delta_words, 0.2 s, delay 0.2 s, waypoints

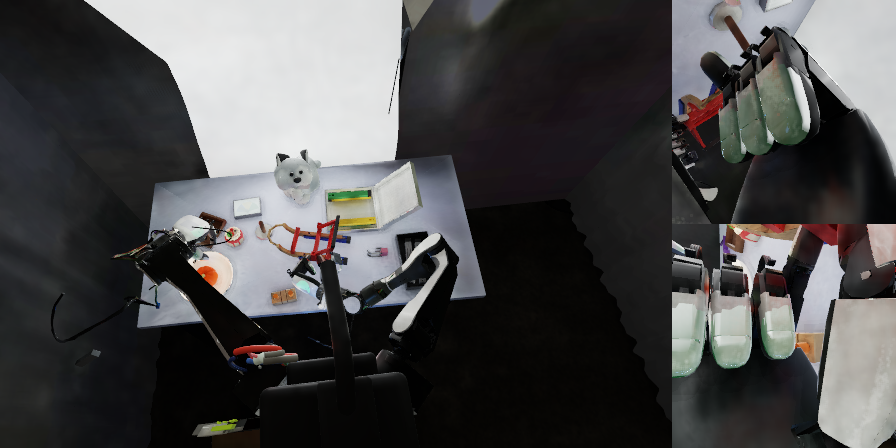R -92 1186 520, 4 64 77, 100 -1 -5, 13, tips 30 85 67, 35 48 73, 15 70 -3, 30 67 -19, 44 66 -31. L -430 1131 529, 24 97 -8, 32 0 95, 39, tips 7 -107 87, 6 -43 90, 16 -80 19, 36 -79 13, 54 -79 7. Camera 1281, -1 88 48, 100 1 0

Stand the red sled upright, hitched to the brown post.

R left 43 up 14 away 79 tipaway 2 cw 13 close 13t500501500i500501500 L right 0 tipaway 0 open 5t500501500i500500500
